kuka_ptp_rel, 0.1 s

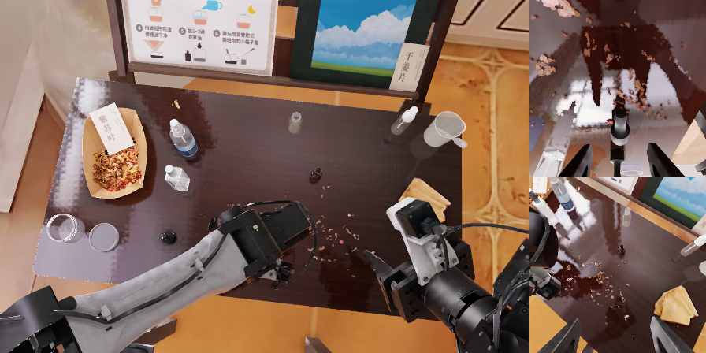R joints -22 60 60 -64 -36 -52, 248 -217 208, 53 43 -73, 62 -78 -1, 66. L joints -50 108 73 -67 -13 46, 213 39 36, 4 32 -95, -99 13 0, 51. Camera 179 -53 760, 24 3 -97, 14 -99 0

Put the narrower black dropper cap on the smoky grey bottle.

R: GRIP(66.9)
L: PTP_REL {A1 0.04, A2 0.39, A3 -0.36, A4 0.77, A5 0.02, A6 0.07}
L: GRIP(50.3)
